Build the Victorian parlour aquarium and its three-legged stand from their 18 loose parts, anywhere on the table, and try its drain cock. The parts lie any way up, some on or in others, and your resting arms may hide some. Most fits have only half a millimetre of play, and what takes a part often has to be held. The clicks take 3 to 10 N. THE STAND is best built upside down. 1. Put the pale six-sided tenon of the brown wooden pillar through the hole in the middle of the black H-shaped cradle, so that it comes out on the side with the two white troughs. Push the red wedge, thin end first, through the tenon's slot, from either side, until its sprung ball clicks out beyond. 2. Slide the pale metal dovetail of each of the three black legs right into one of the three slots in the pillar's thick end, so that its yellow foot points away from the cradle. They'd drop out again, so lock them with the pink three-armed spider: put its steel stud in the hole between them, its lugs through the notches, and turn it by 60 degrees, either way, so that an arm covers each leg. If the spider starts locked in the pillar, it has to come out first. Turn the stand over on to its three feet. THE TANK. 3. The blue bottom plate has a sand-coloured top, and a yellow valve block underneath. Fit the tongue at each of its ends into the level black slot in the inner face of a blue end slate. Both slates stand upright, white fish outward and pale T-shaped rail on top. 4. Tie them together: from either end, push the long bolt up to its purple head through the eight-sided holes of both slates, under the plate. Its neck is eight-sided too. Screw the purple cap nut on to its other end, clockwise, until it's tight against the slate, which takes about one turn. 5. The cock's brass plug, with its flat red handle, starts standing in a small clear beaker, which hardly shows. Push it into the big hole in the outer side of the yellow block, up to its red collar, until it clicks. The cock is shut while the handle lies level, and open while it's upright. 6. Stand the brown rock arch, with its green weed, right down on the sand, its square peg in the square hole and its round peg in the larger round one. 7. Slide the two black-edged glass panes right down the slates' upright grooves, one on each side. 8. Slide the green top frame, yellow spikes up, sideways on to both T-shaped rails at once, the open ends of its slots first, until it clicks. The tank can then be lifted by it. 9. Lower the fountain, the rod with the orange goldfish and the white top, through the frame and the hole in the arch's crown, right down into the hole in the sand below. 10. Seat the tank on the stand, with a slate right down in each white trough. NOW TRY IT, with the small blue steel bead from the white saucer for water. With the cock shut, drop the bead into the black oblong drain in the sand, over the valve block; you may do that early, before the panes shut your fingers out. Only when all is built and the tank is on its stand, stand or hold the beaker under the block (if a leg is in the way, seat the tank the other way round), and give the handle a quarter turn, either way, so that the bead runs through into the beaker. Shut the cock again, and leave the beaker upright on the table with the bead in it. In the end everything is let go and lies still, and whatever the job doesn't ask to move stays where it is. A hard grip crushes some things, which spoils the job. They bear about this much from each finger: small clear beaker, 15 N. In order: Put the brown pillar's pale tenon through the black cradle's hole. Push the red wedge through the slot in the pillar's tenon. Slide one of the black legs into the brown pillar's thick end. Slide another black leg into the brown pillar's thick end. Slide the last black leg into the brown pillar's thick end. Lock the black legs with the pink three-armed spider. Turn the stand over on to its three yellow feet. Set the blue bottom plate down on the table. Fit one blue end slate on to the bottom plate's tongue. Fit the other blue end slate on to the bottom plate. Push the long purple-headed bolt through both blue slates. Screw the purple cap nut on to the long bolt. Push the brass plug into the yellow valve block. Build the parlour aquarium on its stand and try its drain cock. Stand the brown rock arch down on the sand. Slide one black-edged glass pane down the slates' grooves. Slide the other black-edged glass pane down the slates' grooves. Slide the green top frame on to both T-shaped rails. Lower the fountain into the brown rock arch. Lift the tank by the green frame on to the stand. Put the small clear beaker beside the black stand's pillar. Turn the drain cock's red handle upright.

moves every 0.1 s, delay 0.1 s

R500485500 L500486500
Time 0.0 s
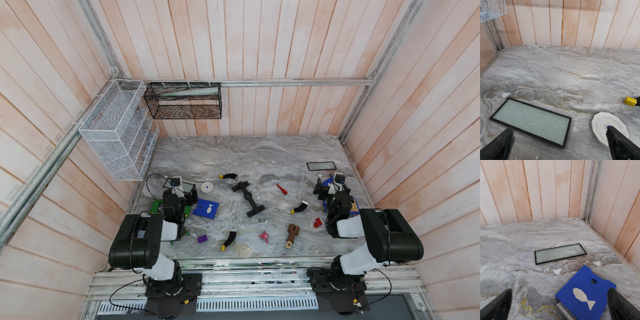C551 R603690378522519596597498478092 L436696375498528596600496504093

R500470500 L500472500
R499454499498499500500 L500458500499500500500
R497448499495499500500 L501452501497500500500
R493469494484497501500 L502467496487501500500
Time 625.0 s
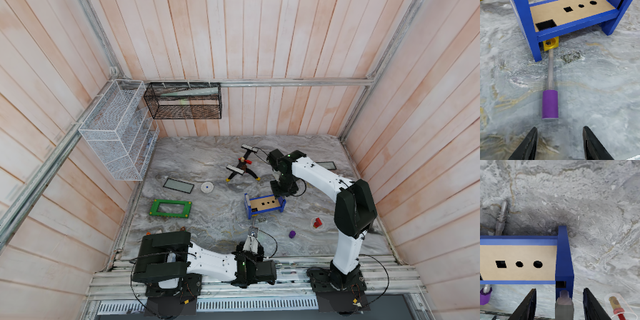C551 R546696360501600500597499523045 L514709316521564574597496476045

L489499506505497505500
L489499506505497505500
L489499506505497505500
L490499506505498505500
L490499506505498505500
L491499505504498504500
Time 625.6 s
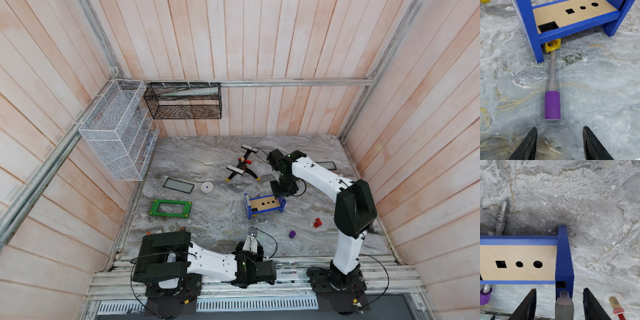C551 R546696360501600500597499523045 L513709316520563575597497477045

L492500504503498504500
L492500504503498504500
L492500504503498504500
L493499504503498503500
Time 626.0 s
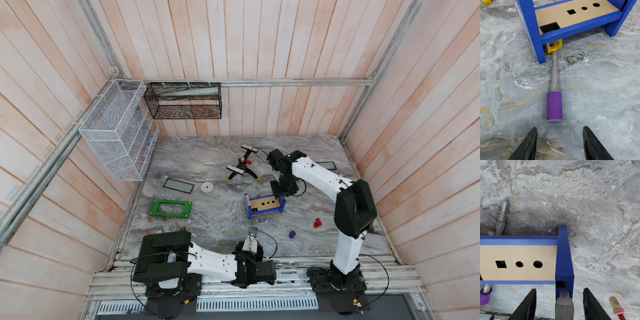C551 R546696360501600500597499523045 L512709317519563575597498477045

L494499504503498503500
L494499504503498502500
L494499504503498502500
L494499504503498502500
L494499504503498502500
L494499504503498502500
L494499503502499502500
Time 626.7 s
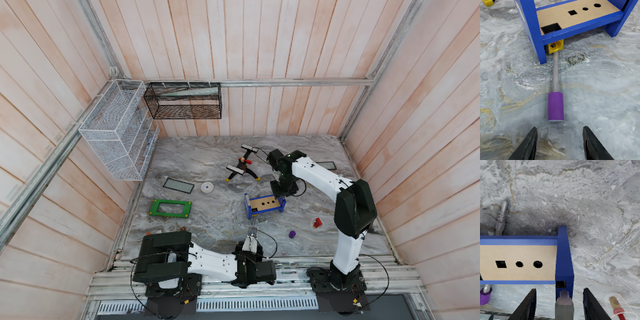C551 R546696360501600500597499523045 L512709317518562576597499477045

L495500502
L497500501
hold
hold
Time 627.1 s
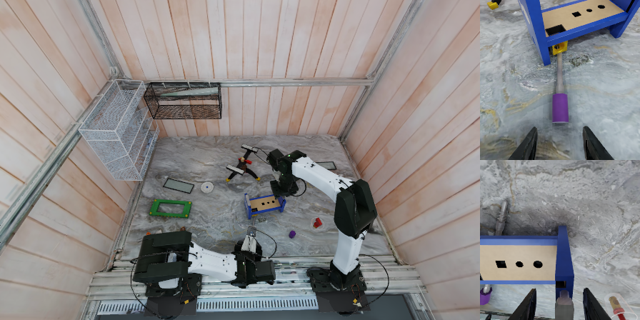C551 R546696360501600500597499523045 L511709317517561577598501478045

hold
L501506506
L502511511501499500500
L503511511
L506510509
L509506508
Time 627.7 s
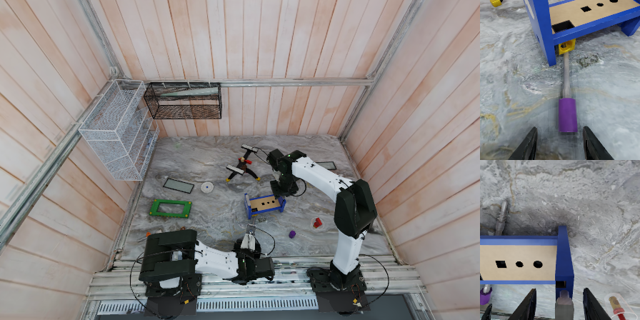C551 R546696360501600500597499523045 L510713321514561578598503480045

L509506508501502498500
L508505506
L508504504
L508504505500502498500
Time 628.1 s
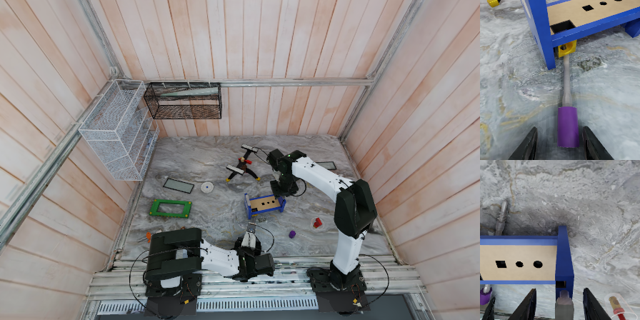C551 R546696360501600500597499523045 L511714323514560579598503480045

L507505506
L507506506
L507505504499502498500
L507504501498503498500
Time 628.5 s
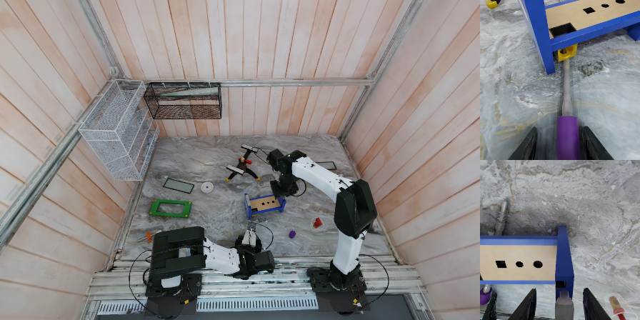C551 R546696360501600500597499523045 L511715326514559579598503481045

L506504498498503499500
L505504497498503499500
L505504497497502499500
L505504497497502499500
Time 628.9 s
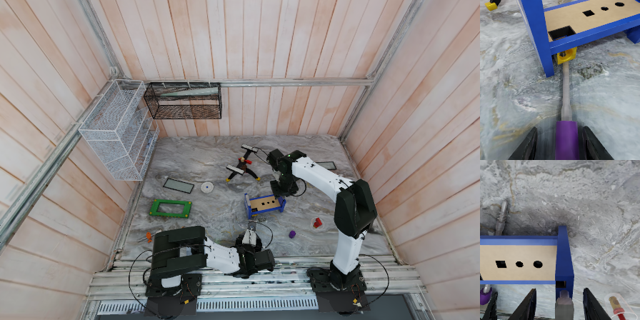C551 R546696360501600500597499523045 L511715326514559580598502481045

L505504497497502499500
L505504497497502499500
L505504497497502499500
L505504497497502499500
L505504497497502499500
L505504497497502499500
L505504497497502500500
L504504497498502500500
L503504497498502500500
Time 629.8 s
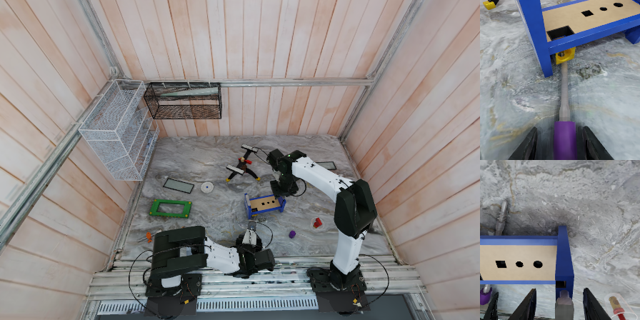C551 R546696360501600500597499523045 L512715326515559579598501480045

L503504497498502501500
L502503497498502501500
L501503497
L501504497
L501503497
L501503497
L501504497
L501503497
L501504497
L501504497
L501503497
L501503497
L501503497
L501503497
L501504497
L501503497
L501503497
L501503497
L501503497
L501503497
L501503498
L501503498
L500503498
L500503498
L500503498
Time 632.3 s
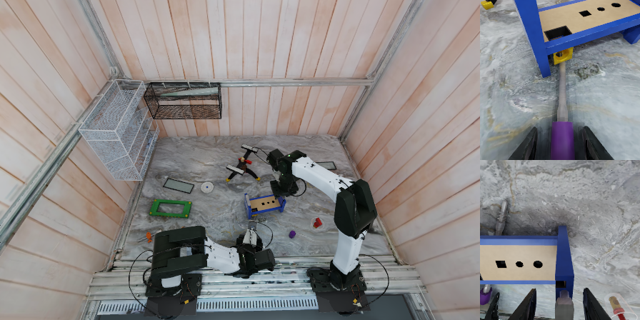C551 R546696360501600500597499523045 L512715326516559579598501480045

L500503498
L500503498
L500503499
L500503499
L500503498499501501464
L500503498499501501464
L499503499499500501482
L499503499499500501490
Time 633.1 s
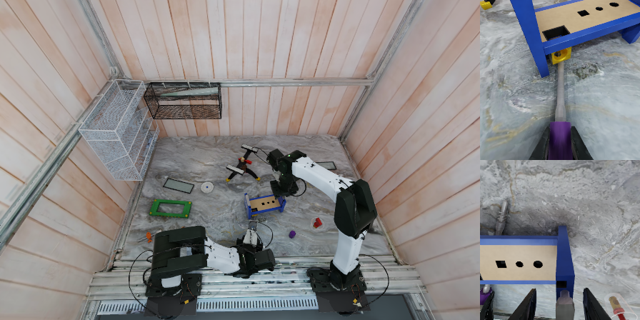C551 R546696360501600500597499523045 L513715326516559579598501479020

L499503499499500501490
L499503499499500501490
L499503499
L499503499
L499503499
L499503499
L499503499
L499503499
L499503499
L498503499
L499502499
L499502499
L498503499
L498503499
L498503499
R502500500 L498503499
R504501500 L498503499
R504501500 L498503499
R504501500 L498502499
R504500500 L498502499
R504500500 L498502499
R504500500 L498502499
R504500500 L498502499
R504500500 L498502499
R503500500 L498502499
L498502499
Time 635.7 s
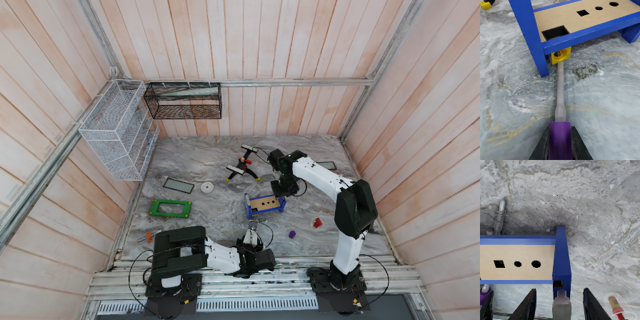C551 R547696360502600500597499523045 L513715326516559579598502479020

L498502499
L498502499
L498502499
L498502499
R500501500500500500460 L498502499
R500501500500500500460 L498502499
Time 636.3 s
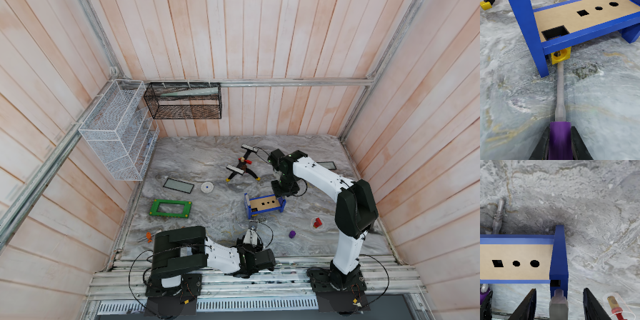C551 R547696360502600500597499523035 L513715326516559579598501479020

R500500500500500500474 L498502499
R500500500500500500488 L498502499
R500500500500500500488 L498502500
R500500500500500500488 L498502500
L499502499
L499502499
L499502499
L499502499
L499502499
L499502499
L499502499
L499502499
L499502499
L498502500
L498502500
L499502499
L499502499
R499500500499501500490 L499502499
R497501499498502500490 L498502499
R497500499 L499502499
R497500500 L499502499
R497500501 L498502499
R497500501 L498502499
R497500501 L498502500
R498500501 L498502500
R498500501 L499502499
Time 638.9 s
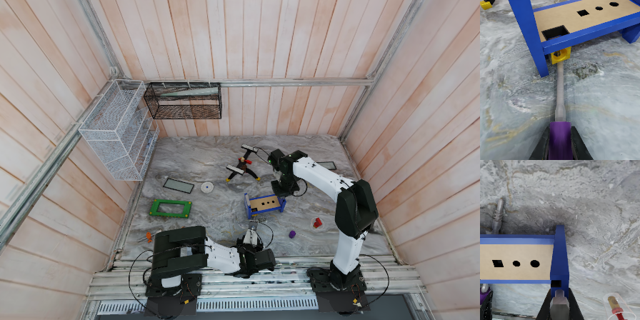C551 R547696360501600499597499523012 L513715326516559579598501479020

R497501501 L499502499
R497501502 L499502499
R497501502 L499502499
R497501502 L499502499
R497501502 L498502499
R497501502 L498502500
R497501502 L502502500
R497501502 L505502501
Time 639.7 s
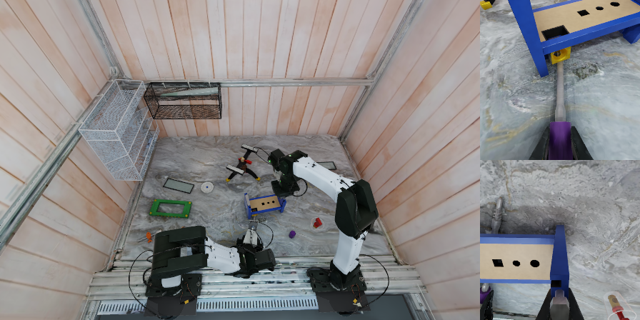C551 R547696360501600499598499522012 L513715326516559579598501479020

R498502502 L509502501
R499503500 L511502501
R499503500 L512502501
R499502500 L513502501
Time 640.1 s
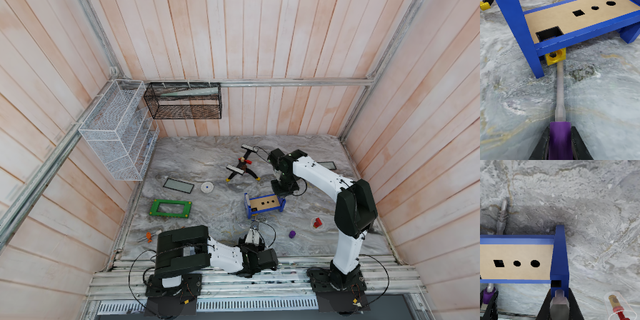C551 R546696361501600499598499521012 L515715327515559579598502480020

R499502500 L513502501
R499502500 L513502501
R499503500 L510502501
R499503500 L510502501
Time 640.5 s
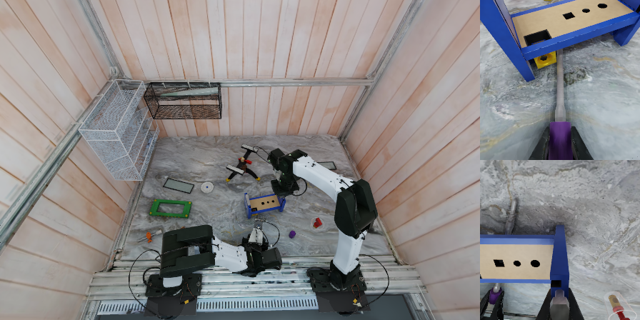C551 R546696361501600499598499521012 L518715327515559579598502480020

R499502500 L510502501
L509502501
L506502500
L503502499
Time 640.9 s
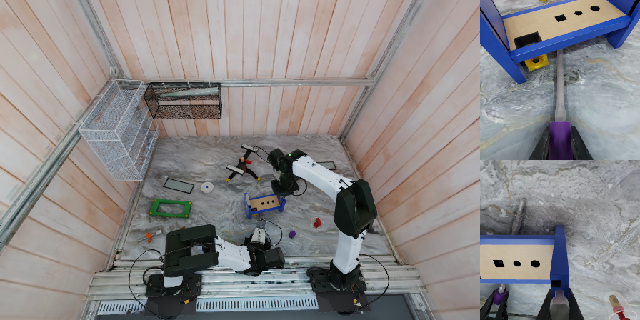C551 R546696361501600499598499521012 L520715328515559579598501480020

L503502499
L503502499
L503502500
L503502500
L502502500
L503502499
L503502499
L503502499
L502502500
L502502500
L503502499
L501501492
L500500486
L497499482
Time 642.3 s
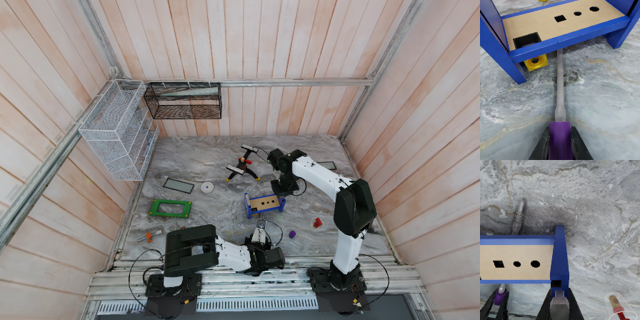C551 R546696361502600499598499521012 L520715327515559579598501480020

L496497477
L495496476
L493495476
L493493476
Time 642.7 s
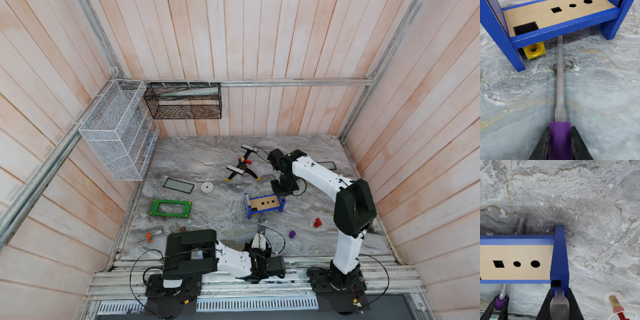C551 R546696361502600499598499521012 L520715322516559579598501480020

L492492477
L493491478500502499490
L493489479500504499490
L494488484500508498490
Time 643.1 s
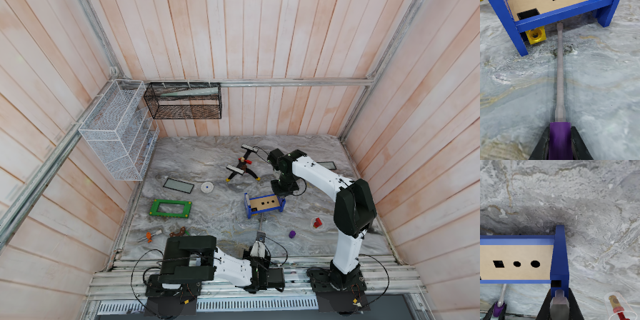C551 R546696361502600499598499521012 L518715314516560578597503477020

L496487489500511497490
L499487493500513496490
L505486494501515496490
L509485494501517495490
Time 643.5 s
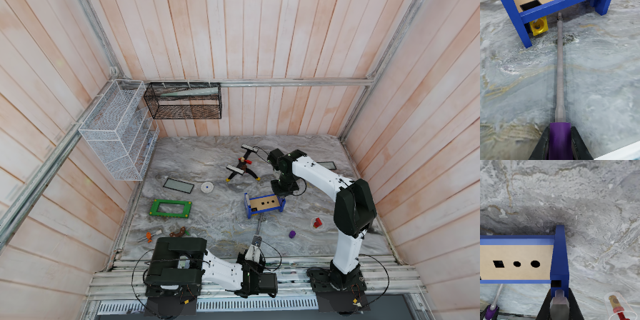C551 R546696361502600499598499521012 L513715311522562575595506468020

L512484493501519494490
L513483493501519494490
L514482494502519493490
L515481494502519493490
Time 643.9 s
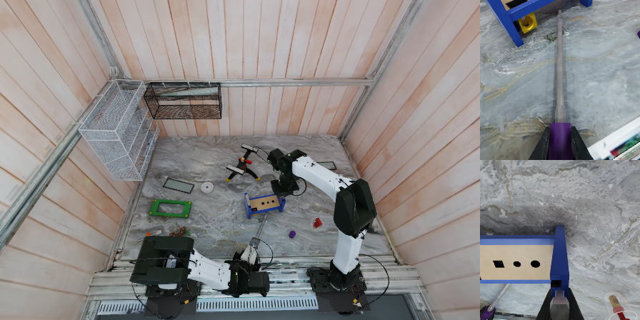C551 R546696361502600499598499521012 L512715309533564569588506453020

L514479495502519493490
L514477496503518493490
L514476496503518493490
L513473496504518492490
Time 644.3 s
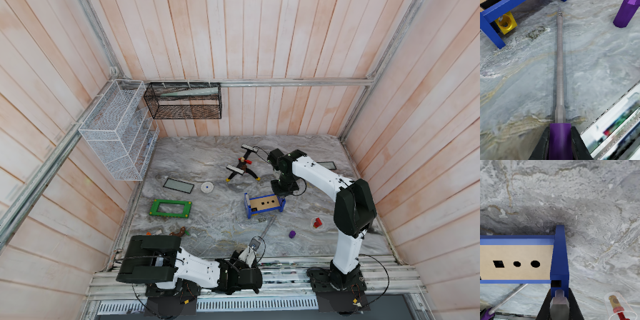C551 R546696361502600499598499521012 L512715307543566562580504440020

L512470498504517492490
L511467499505517491490
L512463500506516491490
L511461502507515490490
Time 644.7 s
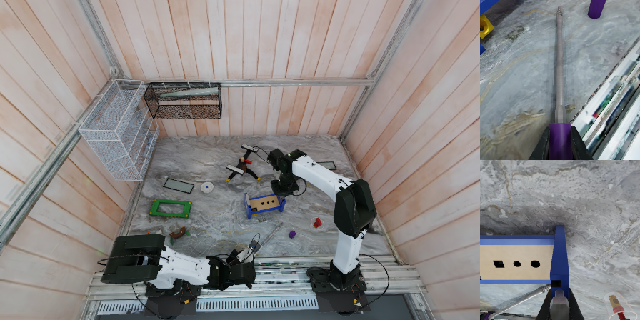C551 R546696361502600499598499521012 L512713304553569550567502426020

L512458504507514490490
L511464506508509490490
L510469508508505491490
L510474509508501491490
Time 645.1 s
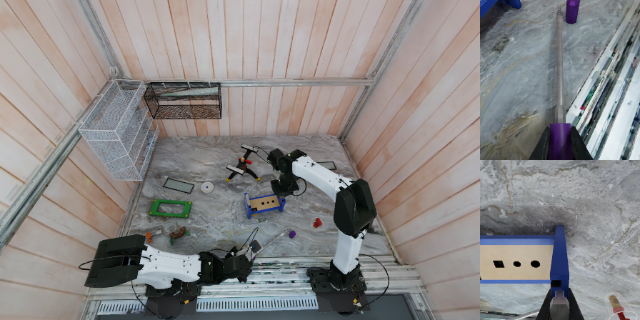C551 R546696361502600499598499521012 L512709301561569539554500416020

L509474511508498490490
L511472513508497489490
L511471513508496488490
L512470514508496488490
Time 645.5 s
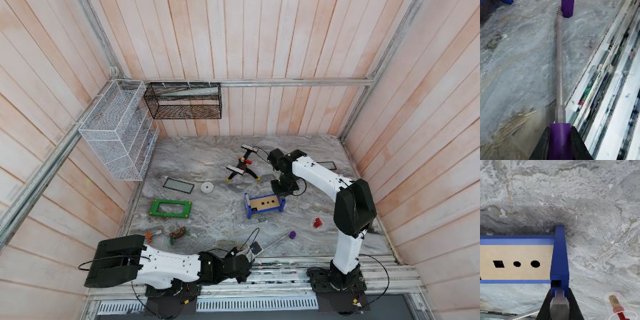C551 R546696361502600499598499521012 L512710301560571537552500415020

L512470514509495487490
L512470514509495487490
L512470514509495487490
L512469515509495487490
L512469515509495487490
L512470514508495487490
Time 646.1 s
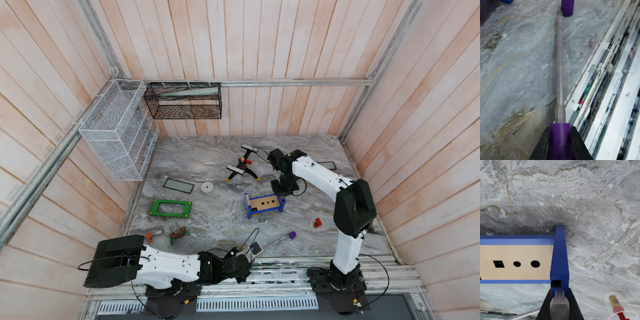C551 R546696361502600499598499521012 L512710301561570537552500414020

L512472514508495488490
L500500500500500500490
hold
hold
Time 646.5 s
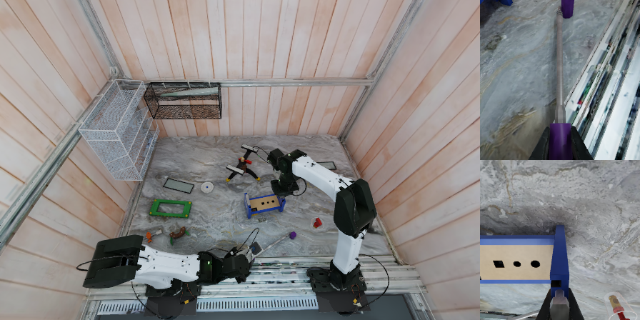C551 R546696361502600499598499521012 L511711300559573535550500414020

L504492505502498496490
L504492505503498496490
L505488507504497494490
L507483509505496493490
L509479512506495491490
L510475514507494489490
L512470516509494487490
L513466518510493485490
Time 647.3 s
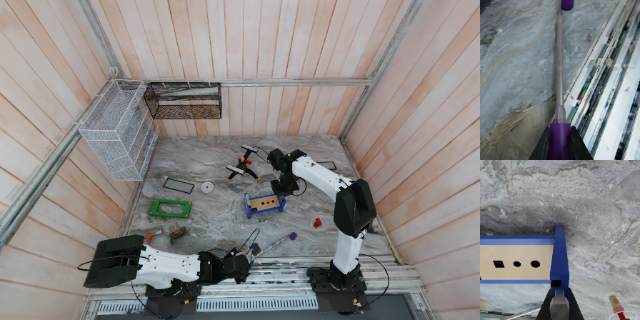C551 R546696361502600499598499521012 L511711300560572535551500414020

L515464519511492484490
L515462520511492484490
L514466518510493485490
L513469516509494487490
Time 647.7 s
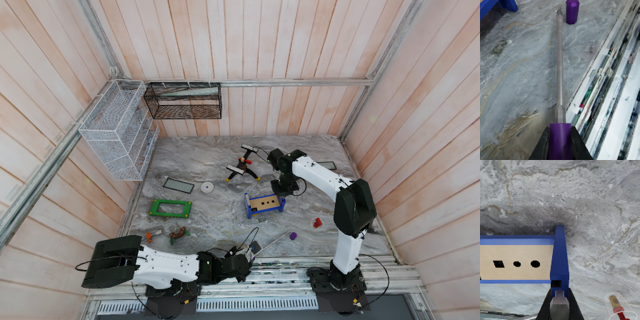C551 R546696361502600499598499521012 L512708302562568540553501415020

L512471514508495488490
L511473513507495488490
L511473513507495488490
L510473513507495488490
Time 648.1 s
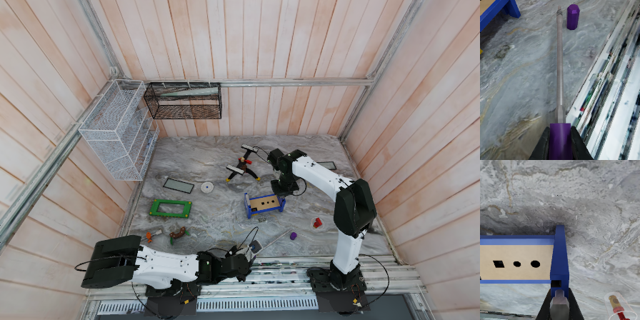C551 R546696361502600499598499521012 L513707302562567540553501415020

L510474513507495489490
L509475513507495489490
L509475513507495489490
L509475513507495489490
L509475513507495489490
L509475513507495489490
L509477511506495490490
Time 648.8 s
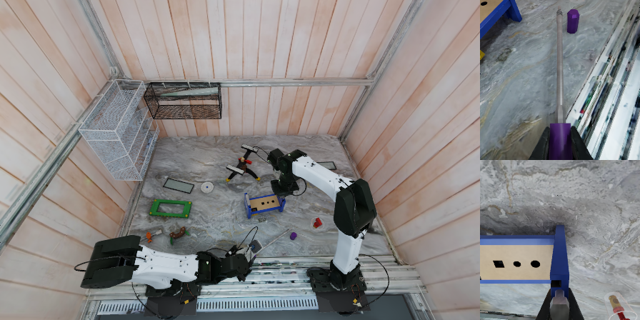C551 R546696361502600499598499521012 L513705303564565542554501416020

L508480510505496492490
L507481509505496492490
L507482509504496492490
L507482509504496492490
L507482509504496492490
L507482509504496492490
L507482509504496492490
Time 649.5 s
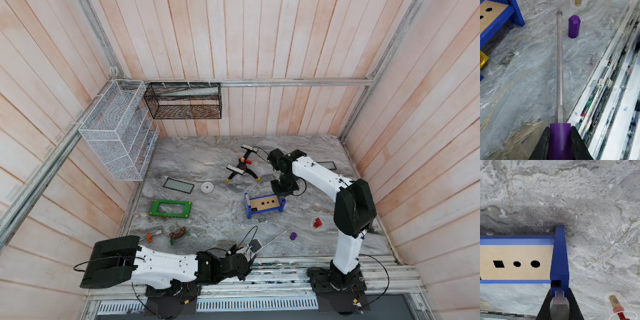C551 R546696361502600499598499521012 L513705304564564543554502416020

L507483507504497493490
L506487505503498495490
L504492503502499497490
L503495502
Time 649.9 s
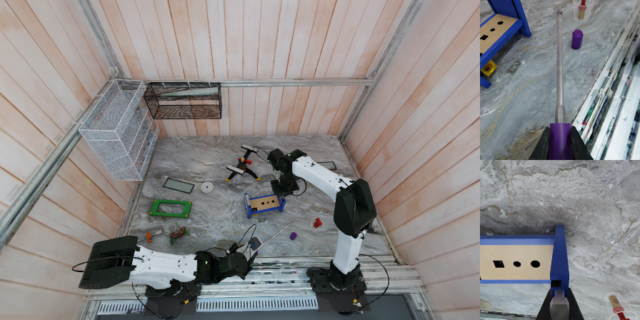C551 R546696361502600499598499521012 L514702305566559546557501418020

L503495501
L503496501
L503496501
L503496501
L502496501
L503496500
L503496500
L503496500
L503497500
L503497500
L503497500
L502497500
L502497500
L502497500
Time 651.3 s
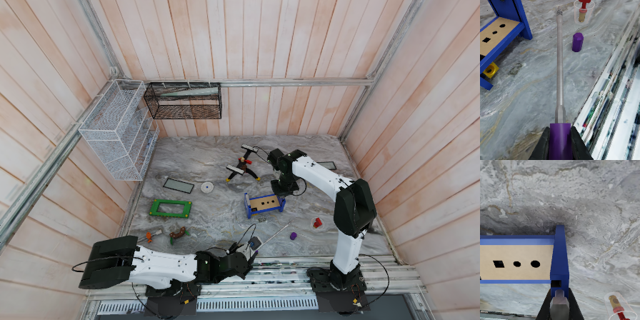C551 R546696361502600499598499521012 L515701305566558547557501418020

L502497500
L502497500
L502497500
L502497500
L502498500
L502497500
L502497500
L502497500
L502498500
L502498500
L501498500
L501498500
L501498500
L501498500
L495495504500502499490
L489491508500503499490
L484490510500505500490
L480498506499508504490
L477507503499510507490
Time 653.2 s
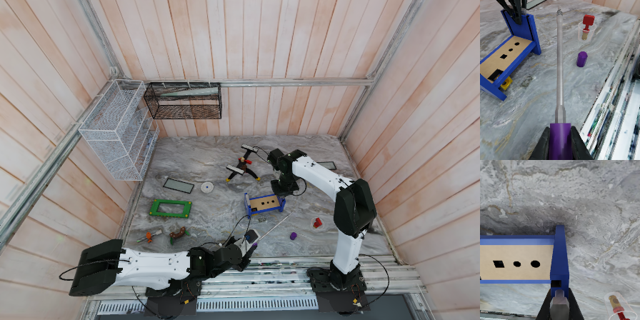C551 R546696361502600499598499521012 L513693310570552549558499418020

L476512501498511509490
L475514499497512509490
L476514498497513509490
L477515496497513509490
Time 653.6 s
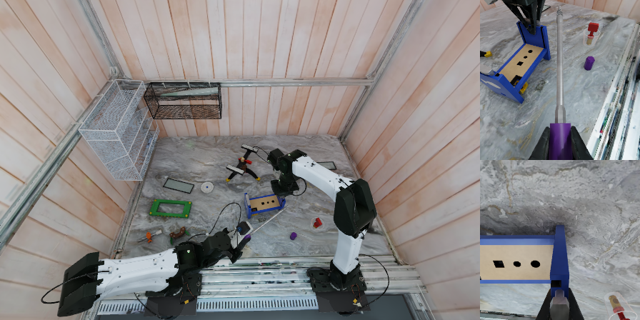C551 R546696361502600499598499521012 L506688316572551547554501416020

L478515494496514508490
L479515492496515508490
L481514491495515506490
L484513489495515505490
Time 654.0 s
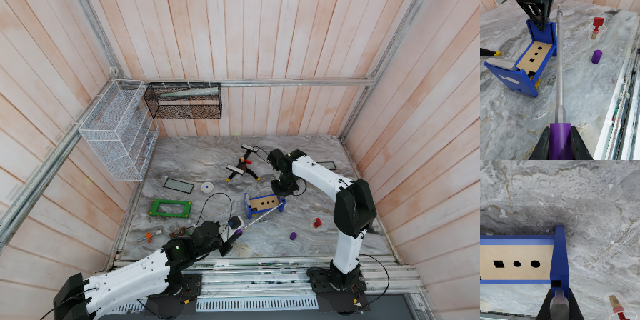C551 R546696361502600499598499521012 L499688319572553545551504414020

L486511488496515504490
L487510488496516503490
L487508488496516502490
L487507488496516501490
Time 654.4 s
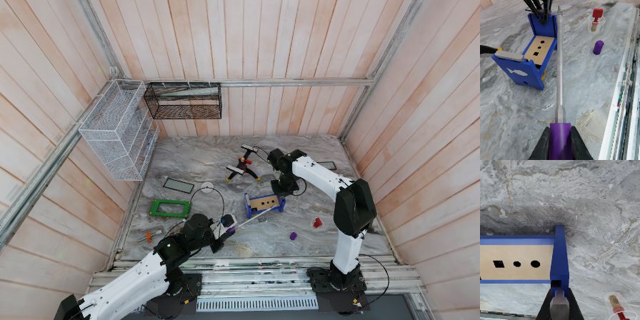C551 R546696361502600499598499521012 L491689322573555540545505411020

L489504486496516500490
L490502486496517499490
L490501485496517499490
L490503485496517498490
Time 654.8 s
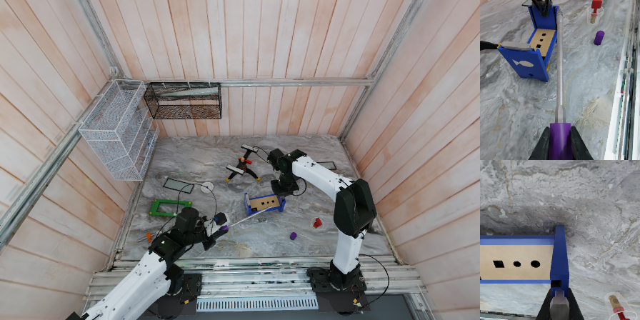C551 R546696361502600499598499521012 L485689323574556536539507408020

L490505484495517498490
L490505483495517497490
L490503483495517496490
L491501483495517495490
